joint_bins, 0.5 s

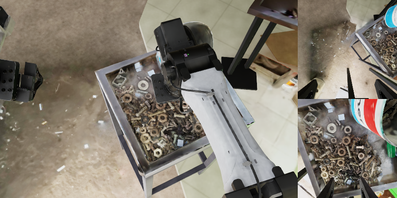R joints 29 112 103 -66 2 4, 382 -27 146, 24 10 -97, 41 -91 0, 42. L joints 13 77 98 -83 7 11, 280 273 302, 48 -1 -88, 1 -100 2, 95. Camera 71 -32 802, 39 8 -92, 20 -98 0

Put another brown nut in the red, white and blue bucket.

133 158 117 130 123 120 117 128 128 128 128 128 128 255
